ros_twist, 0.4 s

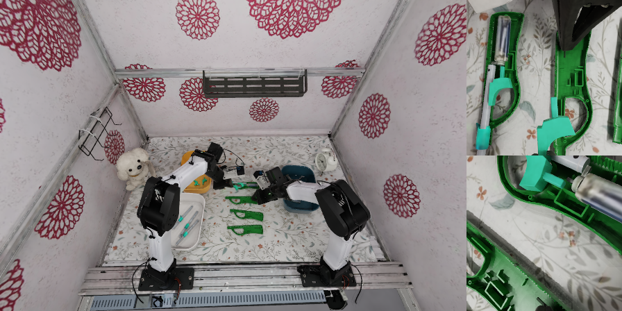R 325 -50 15, 19 61 -77, 45 -75 -48, 0. L 353 59 94, 2 -53 -85, -100 -1 -2, 5. Camera -121 56 880, 64 -1 -77, -2 -100 0

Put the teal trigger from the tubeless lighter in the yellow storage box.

right_twist: {linear: {x: 0.007, y: 0.005, z: 0.012}, angular: {x: 0.00, y: 0.02, z: 0.00}}
right_gripper: {position: 0.000}
left_twist: {linear: {x: 0.084, y: 0.102, z: 0.061}, angular: {x: 0.13, y: 0.02, z: 0.18}}
left_gripper: {position: 0.000}
